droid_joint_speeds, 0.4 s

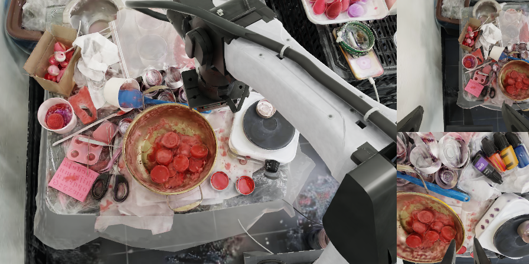R joints 26 111 91 -69 3 18, 336 -69 107, 5 -2 -100, 15 -99 3, 18. L joints 13 78 99 -84 7 11, 277 273 317, 47 -2 -88, -1 -100 2, 92. Camera 106 6 678, 29 -8 -95, -9 -99 5

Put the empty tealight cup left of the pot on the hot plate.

[0.38, 0.27, 0.34, -0.05, 0.15, 1.07, 0.85, 0.00, 0.00, 0.00, 0.00, 0.00, 0.00, 0.00]
